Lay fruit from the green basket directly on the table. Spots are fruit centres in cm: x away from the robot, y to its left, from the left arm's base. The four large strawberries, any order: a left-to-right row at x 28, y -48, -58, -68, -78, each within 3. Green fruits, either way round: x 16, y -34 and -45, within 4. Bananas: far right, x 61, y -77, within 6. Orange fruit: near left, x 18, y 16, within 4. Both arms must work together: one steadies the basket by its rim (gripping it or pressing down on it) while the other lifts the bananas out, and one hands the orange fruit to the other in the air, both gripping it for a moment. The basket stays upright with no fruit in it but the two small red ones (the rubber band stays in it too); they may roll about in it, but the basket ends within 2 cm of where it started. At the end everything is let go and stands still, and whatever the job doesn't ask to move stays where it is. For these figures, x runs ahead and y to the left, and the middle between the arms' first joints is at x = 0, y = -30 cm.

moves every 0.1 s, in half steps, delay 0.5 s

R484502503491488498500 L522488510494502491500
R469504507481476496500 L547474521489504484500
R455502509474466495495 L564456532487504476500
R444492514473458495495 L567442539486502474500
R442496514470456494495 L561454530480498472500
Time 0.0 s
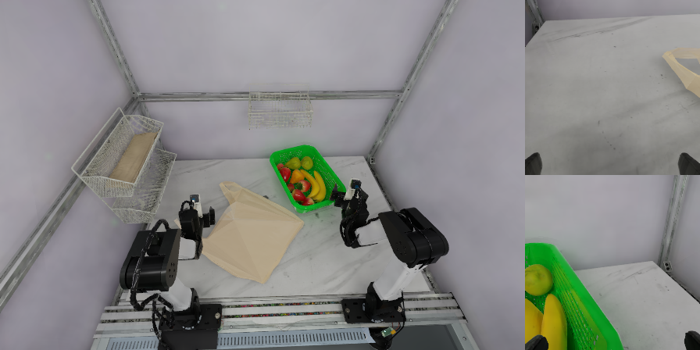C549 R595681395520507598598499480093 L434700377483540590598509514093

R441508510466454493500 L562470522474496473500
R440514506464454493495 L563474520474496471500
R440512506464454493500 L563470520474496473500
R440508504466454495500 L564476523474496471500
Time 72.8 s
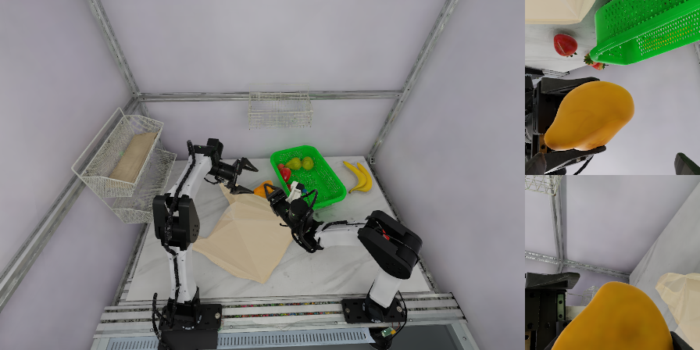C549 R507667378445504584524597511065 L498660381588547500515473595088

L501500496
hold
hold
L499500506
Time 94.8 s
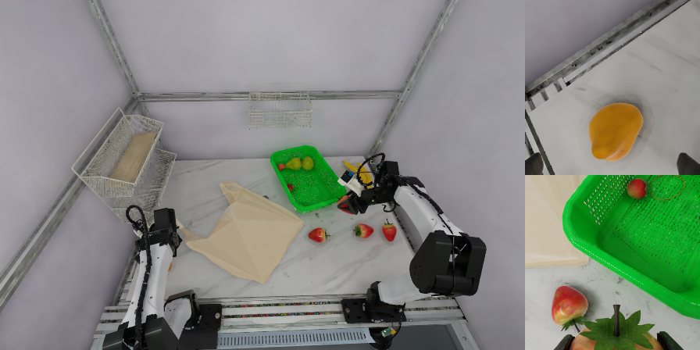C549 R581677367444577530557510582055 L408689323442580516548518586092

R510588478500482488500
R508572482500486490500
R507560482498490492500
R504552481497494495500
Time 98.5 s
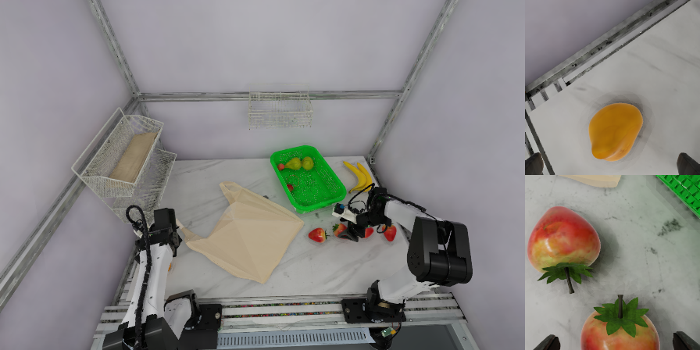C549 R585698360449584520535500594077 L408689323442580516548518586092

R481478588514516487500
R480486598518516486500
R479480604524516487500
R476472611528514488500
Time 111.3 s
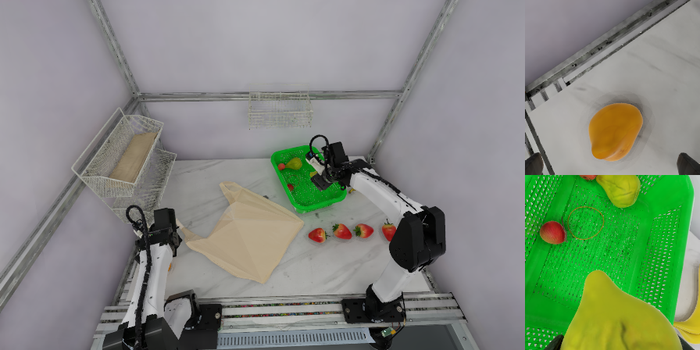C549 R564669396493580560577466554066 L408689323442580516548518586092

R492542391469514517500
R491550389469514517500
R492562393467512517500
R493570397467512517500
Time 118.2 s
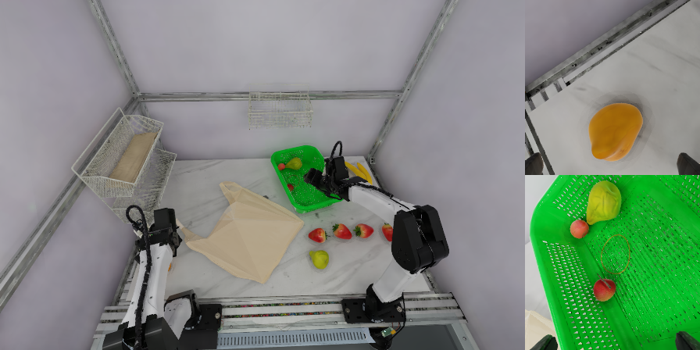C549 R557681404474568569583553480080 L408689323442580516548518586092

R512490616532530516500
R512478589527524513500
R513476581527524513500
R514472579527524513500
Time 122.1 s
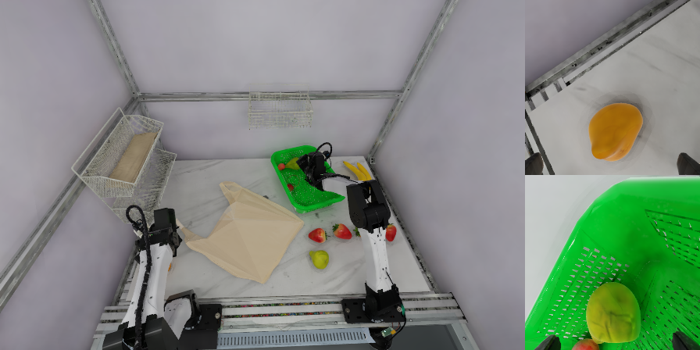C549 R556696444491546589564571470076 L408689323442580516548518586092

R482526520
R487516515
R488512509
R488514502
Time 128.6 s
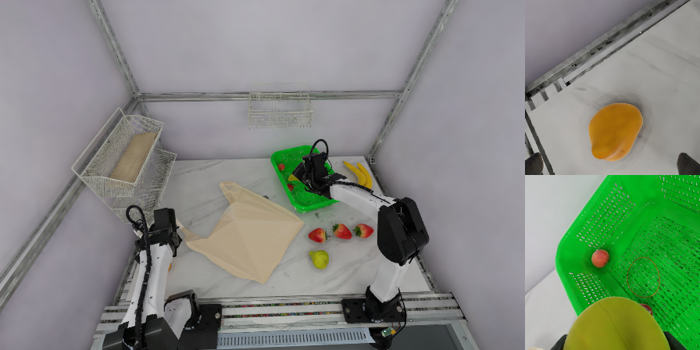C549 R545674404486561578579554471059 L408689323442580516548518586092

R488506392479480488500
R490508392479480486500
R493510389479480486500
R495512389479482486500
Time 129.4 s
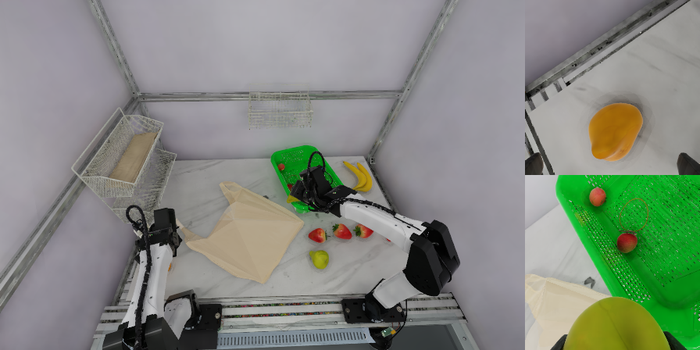C549 R540672378479571567587545479059 L408689323442580516548518586092

R509554406478488484500
R508558409480488484500
R506558413481488486500
R507558415483488485500
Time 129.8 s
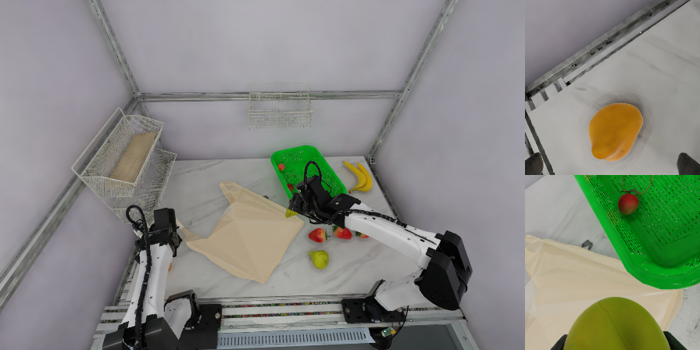C549 R536674363476576560590540485059 L408689323442580516548518586092

R509556416483488485500
R507554417483488487500
R507556417483488487500
R507556417483488487500
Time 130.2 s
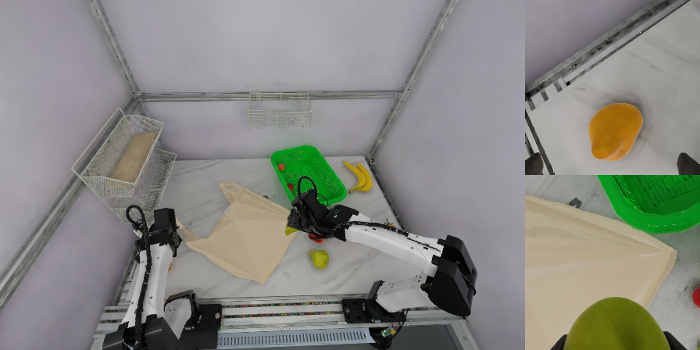C549 R535681350476582552594534490059 L408689323442580516548518586092

R505556425483490489500
R503554436486492491500
R504546450488494492500
R504546462488496492500
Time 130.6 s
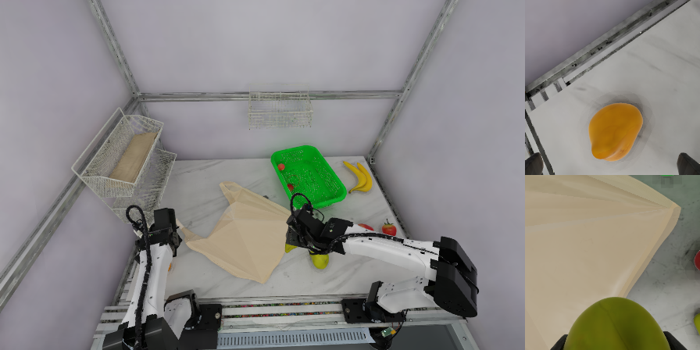C549 R534690338477587544596528495059 L408689323442580516548518586092

R506546472490496492500
R507544476490496492500
R507540476491496494500
R505534476491496494500
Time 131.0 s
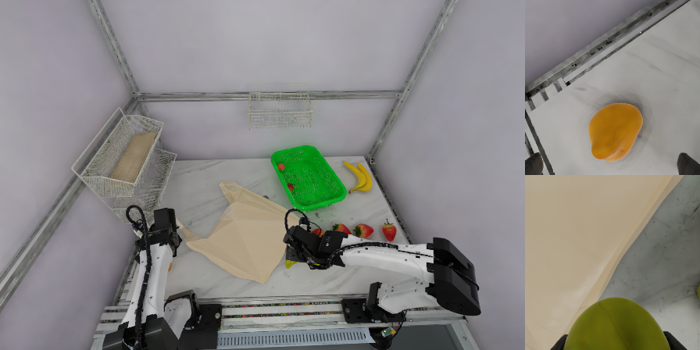C549 R534698327478590538597524500059 L408689323442580516548518586092

R506526480492498493500
R508526480492498493500
R510528481492498493500
R512532481492498491500
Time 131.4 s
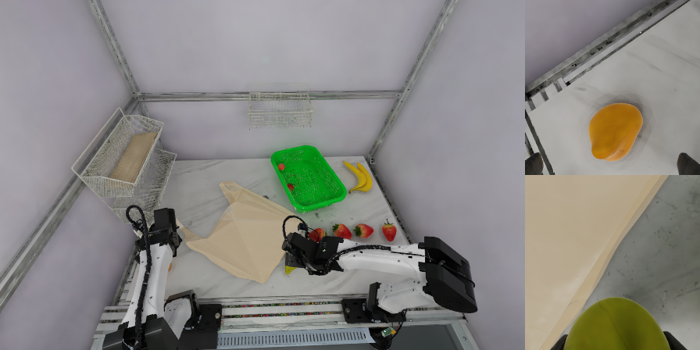C549 R534704325478590537597523500059 L408689323442580516548518586092

R513532483492498491500
R511524483492498491523
R511518483492498491523
R511516483492496491514
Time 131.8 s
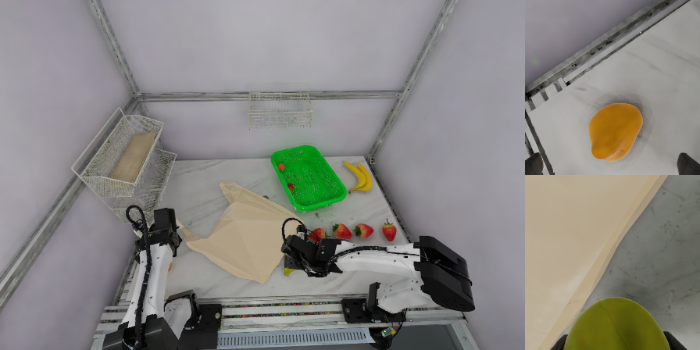C549 R533706325477590537597524500059 L408689323442580516548518586092

R513516483492496491500
R513516483492496491500
R513514483494496491500
R514512487494498491500
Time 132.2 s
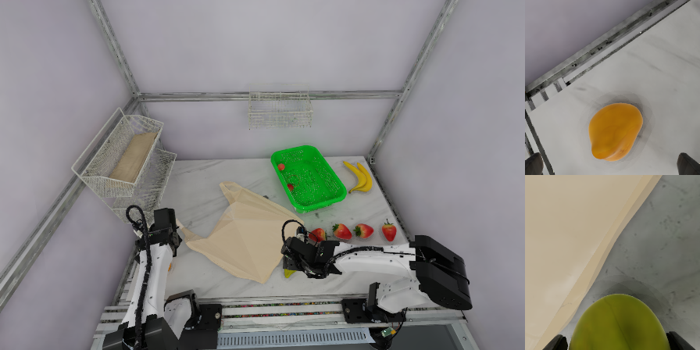C549 R533708325477590537597524500080 L408689323442580516548518586092

R512508491496498493500
R511506496
R506502499
hold
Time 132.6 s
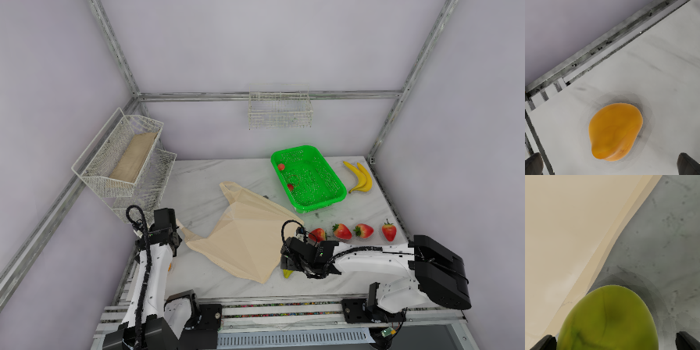C549 R533708324478591535597524500080 L408689323442580516548518586092

hold
hold
hold
R502482500
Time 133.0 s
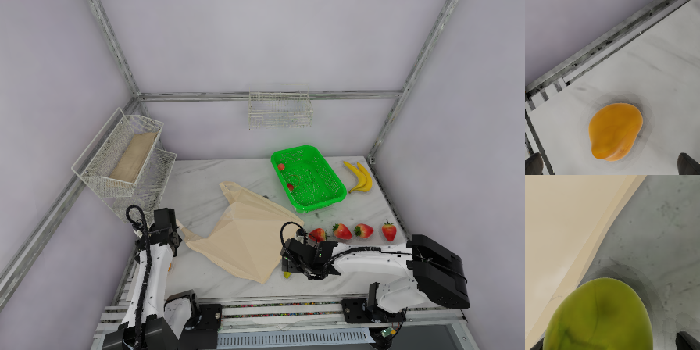C549 R534709323480592533598521501080 L408689323442580516548518586092

R505466497
R512436491
R510406490
R512378487503502505500
R519368484
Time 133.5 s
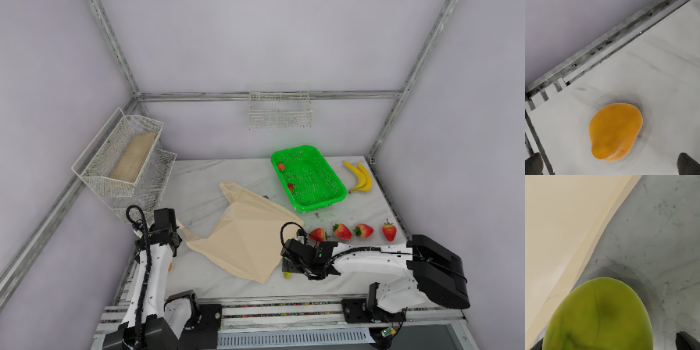C549 R535710322481592533598520501080 L408689323442580516548518586092

R521410485
R522452489
R520488496499502494500
R510492500
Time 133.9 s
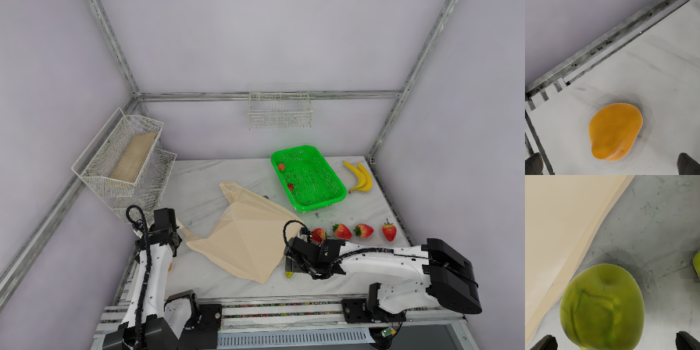C549 R537702321481592533598520501080 L408689323442580516548518586092

R501488504
R499486504
R497486505
R495486505
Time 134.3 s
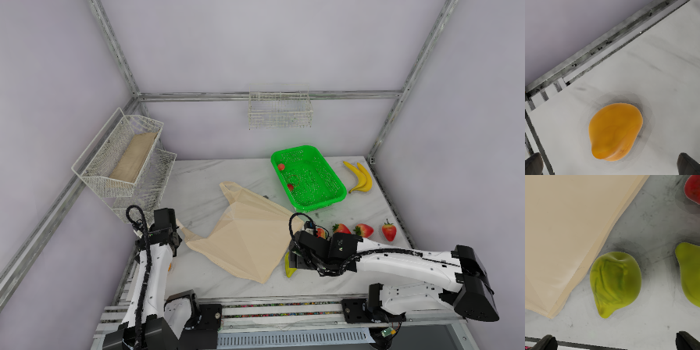C549 R538689319479592533598521502080 L408689323442580516548518586092

R495486505
R495490505
R497496505
R499498504
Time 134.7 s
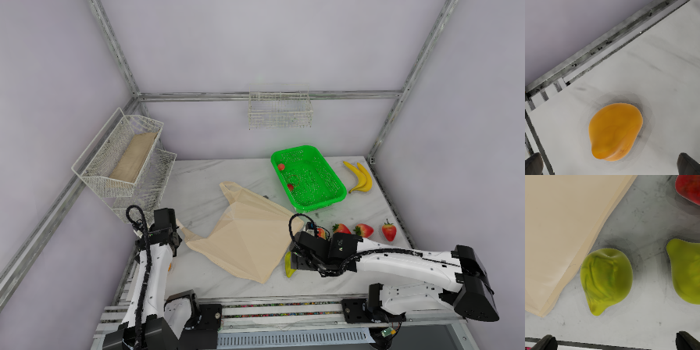C549 R540689318482593532598519501080 L408689323442580516548518586092

hold
hold
hold
hold
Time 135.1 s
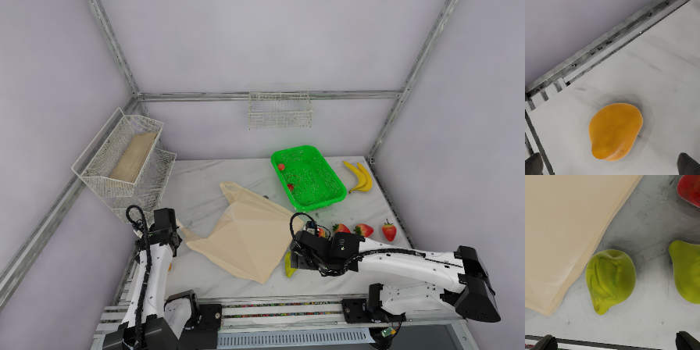C549 R539688318480592533598521501080 L408689323442580516548518586092

hold
hold
hold
hold
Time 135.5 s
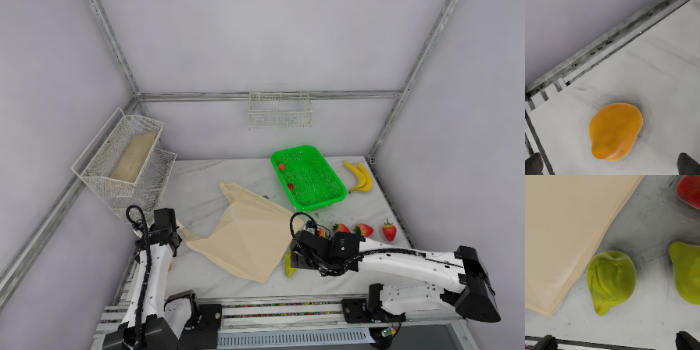C549 R539688319480592533598521501080 L408689323442580516548518586092

hold
hold
hold
hold
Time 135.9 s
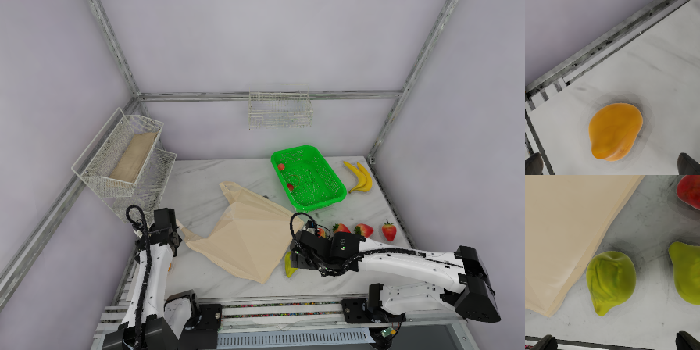C549 R539688319480592533598521501080 L408689323442580516548518586092

hold
hold
hold
hold
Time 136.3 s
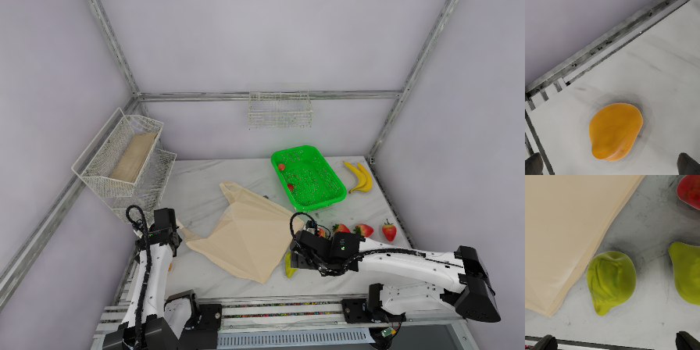C549 R539688319480592533598521501080 L408689323442580516548518586092

done
